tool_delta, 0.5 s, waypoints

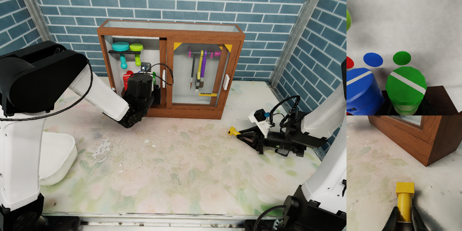R 274 505 447, -77 38 51, 56 1 83, 19. L -74 398 597, 11 21 97, 99 -2 -11, 34. Camera 522, 2 68 74, 100 -3 0

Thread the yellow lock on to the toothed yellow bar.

R508499498500500499481 L500501500499499501513
